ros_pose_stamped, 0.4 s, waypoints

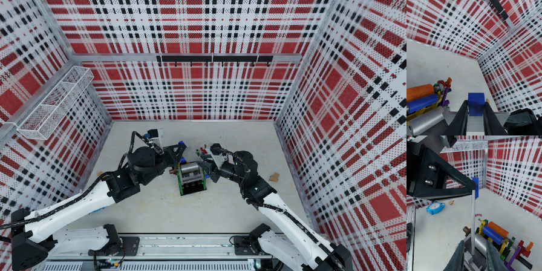R 245 -66 293, 50 85 -17, 86 -51 -2, 25. L 281 15 333, 80 -57 -20, -32 -68 66, 18. Camera -124 -71 879, 65 0 -76, 0 -100 0
right_pose: {position: {x: 0.2448, y: -0.0663, z: 0.2928}, orientation: {x: -0.669, y: -0.371, z: -0.556, w: 0.325}}
right_gripper: {position: 0.0252}
left_pose: {position: {x: 0.2808, y: 0.0153, z: 0.3329}, orientation: {x: 0.774, y: 0.044, z: 0.492, w: 0.397}}
left_gripper: {position: 0.0178}

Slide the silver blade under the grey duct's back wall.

right_pose: {position: {x: 0.2463, y: -0.0542, z: 0.2852}, orientation: {x: -0.678, y: -0.364, z: -0.540, w: 0.342}}
right_gripper: {position: 0.0259}
left_gripper: {position: 0.0000}
